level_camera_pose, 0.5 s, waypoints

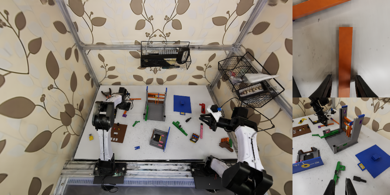R 334 650 369, -72 43 55, 62 1 79, 15. L -181 875 587, 7 96 25, 96 0 -27, 38. Camera 889, -1 78 63, 100 1 0
R584663342428543555562501579015 L455719397507596525596500473038

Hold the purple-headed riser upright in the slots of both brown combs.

R583662341429544556562501578015 L455717397507596525596500474000
